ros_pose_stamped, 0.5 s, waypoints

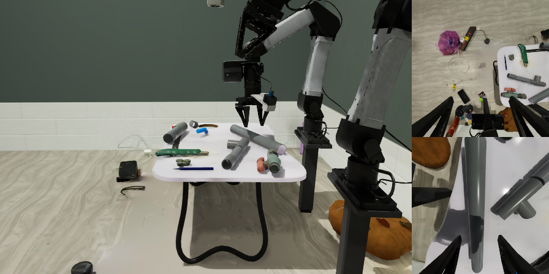R 213 -173 72, -7 14 -99, 88 48 1, 63. L 275 275 315, 47 1 -88, 1 -100 -1, 95. Camera 294 938 319, 7 -96 -26, -100 -8 0
right_pose: {position: {x: 0.2127, y: -0.1734, z: 0.0721}, orientation: {x: -0.508, y: -0.858, z: -0.042, w: 0.063}}
right_gripper: {position: 0.0630}
left_pose: {position: {x: 0.2752, y: 0.2746, z: 0.3148}, orientation: {x: -0.970, y: -0.004, z: -0.243, w: 0.005}}
left_gripper: {position: 0.0946}

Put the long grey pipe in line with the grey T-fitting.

right_pose: {position: {x: 0.2064, y: -0.1744, z: 0.0692}, orientation: {x: -0.507, y: -0.858, z: -0.042, w: 0.072}}
right_gripper: {position: 0.0629}
